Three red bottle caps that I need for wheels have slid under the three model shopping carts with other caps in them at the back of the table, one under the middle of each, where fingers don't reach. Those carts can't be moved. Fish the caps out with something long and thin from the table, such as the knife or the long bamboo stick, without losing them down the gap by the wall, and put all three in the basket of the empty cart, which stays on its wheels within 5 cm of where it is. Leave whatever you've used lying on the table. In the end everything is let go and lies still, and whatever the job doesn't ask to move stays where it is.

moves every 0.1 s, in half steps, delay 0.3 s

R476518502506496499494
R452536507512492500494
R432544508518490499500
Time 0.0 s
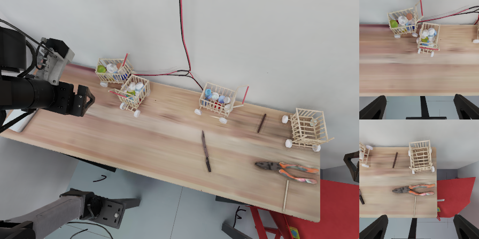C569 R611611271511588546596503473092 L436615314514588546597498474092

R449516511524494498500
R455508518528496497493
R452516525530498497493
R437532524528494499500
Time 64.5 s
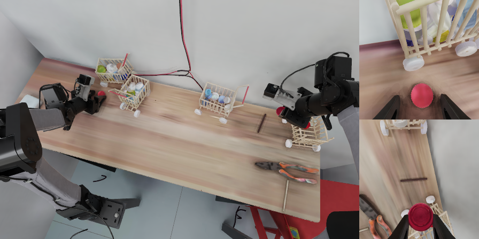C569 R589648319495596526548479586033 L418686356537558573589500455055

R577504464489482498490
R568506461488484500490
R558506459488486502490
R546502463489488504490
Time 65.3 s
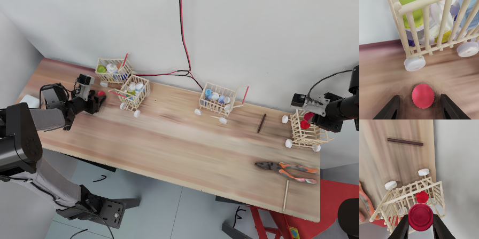C569 R612652315500598520539482590033 L418687356536558573590500456055

R506506475491492508490
R504502477491492508490
R502500477493494507490
R502500477494494509490
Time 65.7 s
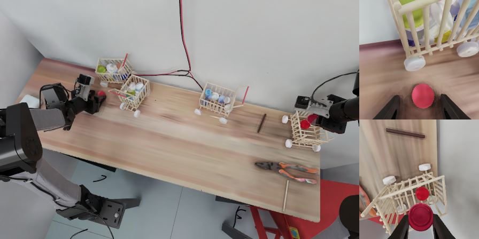C569 R614654314499598518538484591033 L418687356536558573590500456055

R502500475494494509490
R498500476494494509490
R492496479494494509490
R486490480496494509490
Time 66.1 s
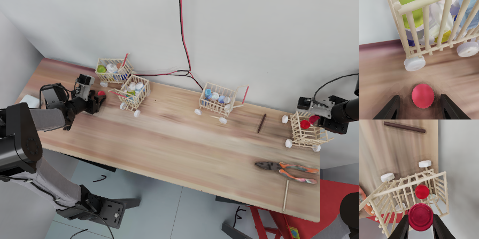C569 R617656314499599516538485591033 L418687356536558573590500456055

R486488480496494509490
R486490478496494509490
R486488478496494509490
R486490480496494509490
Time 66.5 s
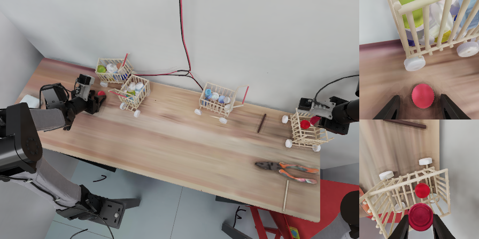C569 R618657314499599516538486592033 L418687356536558573590500456055

R487488486497496507490
R490490492
R493490497
R496492499
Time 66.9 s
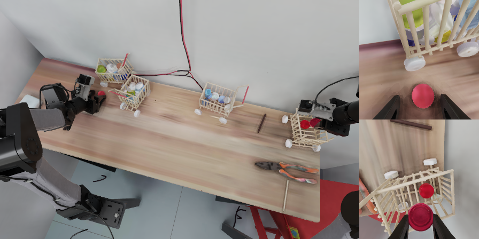C569 R617657311496599513536489593033 L418687356536558573590500456055

R498492500
R500492502
R500492502
R500492502
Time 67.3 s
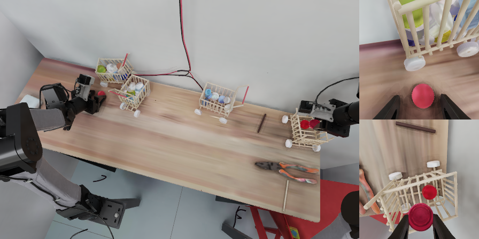C569 R616657311494599512535491593033 L418687356536558573590500456055

R500494502
R500494502
R500494502
R500494502
R500494502
R500494502
R500494502
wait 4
